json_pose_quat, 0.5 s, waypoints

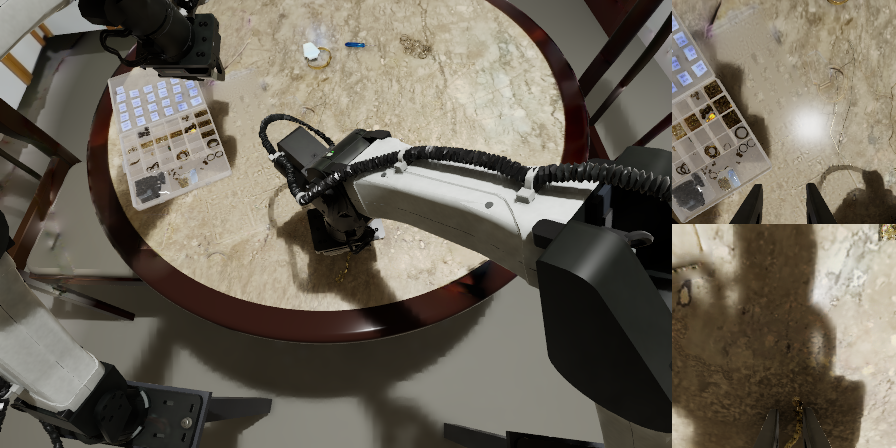R 288 35 14, 14 5 -99, 32 -95 0, 16. L 461 250 193, 41 -5 -91, -1 -100 5, 28. Camera 53 -7 549, 44 10 -89, 11 -99 -6
{"right": {"position": [0.288, 0.035, 0.014], "rotation": [0.013, -0.984, -0.160, -0.071], "gripper": 0.016}, "left": {"position": [0.461, 0.250, 0.193], "rotation": [0.025, 0.978, 0.000, 0.207], "gripper": 0.028}}

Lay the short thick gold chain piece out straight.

{"right": {"position": [0.284, 0.031, 0.006], "rotation": [0.008, -0.985, -0.158, -0.064], "gripper": 0.000}, "left": {"position": [0.461, 0.250, 0.191], "rotation": [0.025, 0.977, 0.000, 0.209]}}
